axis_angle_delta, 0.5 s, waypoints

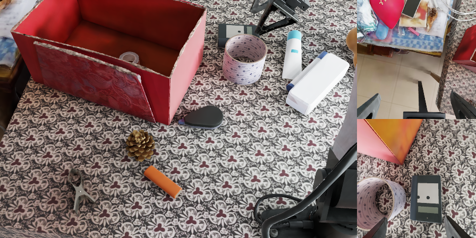R 393 -274 72, -3 59 -81, 98 -13 -14, 71. L 270 356 302, 48 1 -88, 1 -100 -1, 92. Camera -170 -71 555, 58 -5 -82, -9 -100 0

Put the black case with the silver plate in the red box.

right position: 1.8 -0.7 -0.5; rotation: 0.09 -0.98 -0.17 3.0; gripper: 7.1
left position: 0.0 0.0 0.0
